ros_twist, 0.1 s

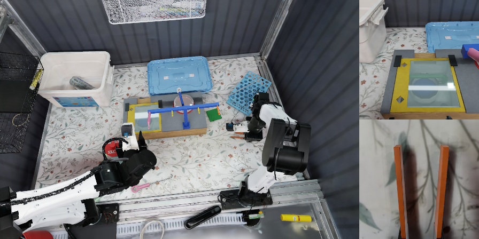R 264 -381 16, 1 1 -100, 98 -21 1, 49. L 235 100 212, 94 0 -34, -1 -100 -1, 40. Camera -91 -49 923, 46 -3 -89, -10 -99 -2

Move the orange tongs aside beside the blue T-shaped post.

right_twist: {linear: {x: 0.007, y: 0.008, z: -0.006}, angular: {x: 0.01, y: -0.05, z: 0.00}}
right_gripper: {position: 0.040}
left_twist: {linear: {x: 0.000, y: 0.000, z: 0.000}, angular: {x: 0.00, y: 0.00, z: 0.00}}
left_gripper: {position: 0.040}
